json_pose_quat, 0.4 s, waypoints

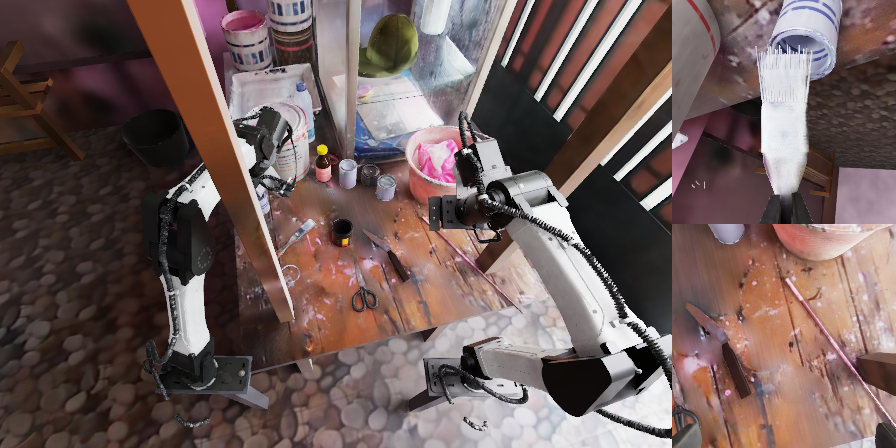R 278 -252 246, 47 -2 -88, 0 -100 2, 93. L 467 245 175, 43 44 -79, -87 44 -23, 6. Camera -129 -5 826, 56 1 -83, 1 -100 -1
{"right": {"position": [0.278, -0.252, 0.246], "rotation": [0.010, 0.970, 0.004, 0.243], "gripper": 0.093}, "left": {"position": [0.467, 0.245, 0.175], "rotation": [0.317, -0.524, 0.788, 0.066], "gripper": 0.006}}

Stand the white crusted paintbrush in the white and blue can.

{"right": {"gripper": 0.094}, "left": {"position": [0.485, 0.249, 0.183], "rotation": [0.319, -0.446, 0.821, 0.160], "gripper": 0.001}}
